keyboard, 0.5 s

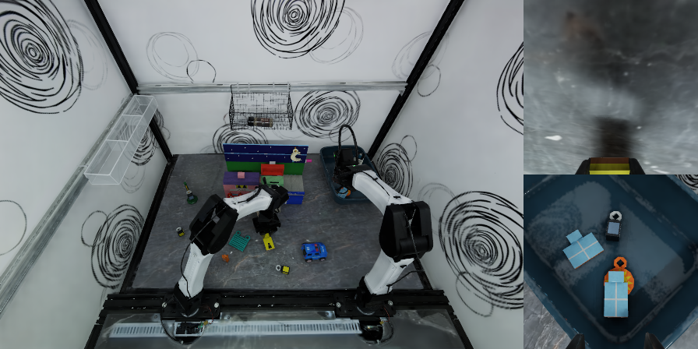R 374 733 576, 40 76 51, 79 0 -62, 40. L 18 859 385, 1 99 -16, 95 4 30, 23. Camera 890, 0 77 64, 100 0 0

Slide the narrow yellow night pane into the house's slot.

L> a1 r77 w24 i33 e21 l3 x23
